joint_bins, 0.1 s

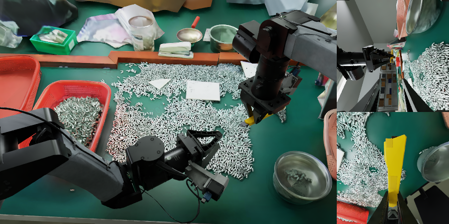R joints 32 122 115 -85 0 85, 342 -186 146, -2 0 -100, -81 -59 2, 18. L joints -63 124 56 67 -6 90, 269 -85 139, 55 -84 -2, -1 2 -100, 44. Camera -116 -3 687, 65 4 -76, 5 -100 -1

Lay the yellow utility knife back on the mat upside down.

117 131 129 129 129 104 0 127 118 113 132 127 128 157
